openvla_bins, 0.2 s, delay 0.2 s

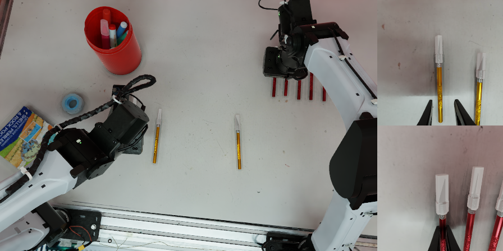R 234 -148 772, 3 4 100, 99 11 -3, 7. L -145 12 706, 8 -19 98, 100 6 -7, 26. Camera 746, 0 -18 -98

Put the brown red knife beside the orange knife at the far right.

128 128 128 128 128 128 0 127 129 132 125 125 129 89
